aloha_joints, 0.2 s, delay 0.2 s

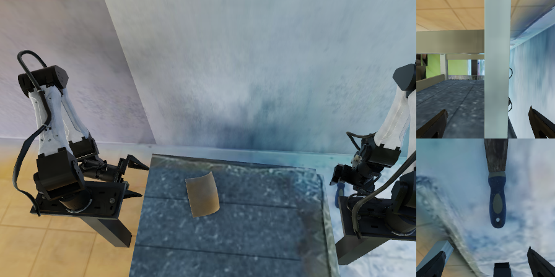R joints -11 165 50 24 -7 7, 221 -401 111, 1 13 -99, -31 -94 -13, 92. L joints 25 170 55 -28 57 -32, 148 295 229, -4 -94 -34, 100 -4 0, 92. Camera -257 -3 1119, 55 9 -83, 9 -99 -5
[0.443, 2.970, 0.961, -0.486, 0.995, -0.559, 1.00, -0.195, 2.882, 0.870, 0.411, -0.122, 0.122, 1.00]

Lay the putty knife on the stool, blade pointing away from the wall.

[0.443, 2.970, 0.961, -0.486, 0.995, -0.559, 1.00, -0.161, 2.930, 0.939, 0.410, -0.008, 0.053, 1.00]
